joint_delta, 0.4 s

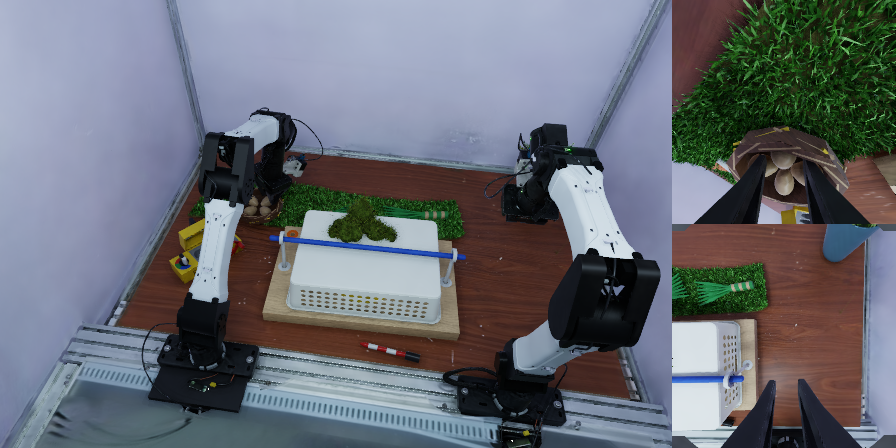R joints 2 74 76 -66 0 2, 292 -294 225, 43 0 -90, 0 -100 0, 26. L joints -5 137 119 -71 -10 33, 467 294 47, 3 17 -99, -62 -77 -15, 40. Camera -440 -13 882, 70 9 -71, 15 -99 1

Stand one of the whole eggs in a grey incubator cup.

R500500500500500500501 L503502483526505500501
